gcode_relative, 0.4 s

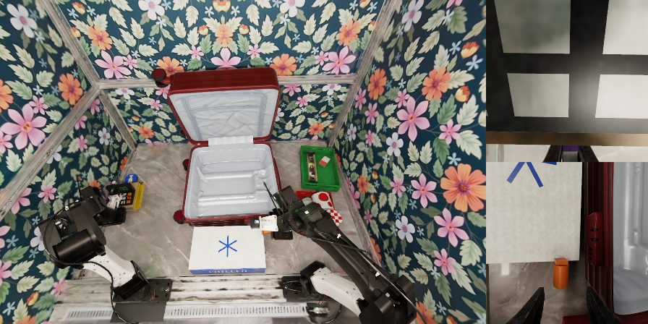R 173 -167 140, 21 38 -90, 97 1 24, 44. L 276 477 20, 28 5 -96, 13 -99 -1, 14. Camera -135 -72 897, 64 0 -77, -2 -100 -2

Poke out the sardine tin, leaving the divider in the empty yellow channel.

T1 G91 G1 X0.0 Y0.0 Z0.0 A0.0 B0.0 C0.0 S43.7
T2 G91 G1 X-0.2 Y0.4 Z-0.3 A0.0 B0.0 C0.2 S0.0
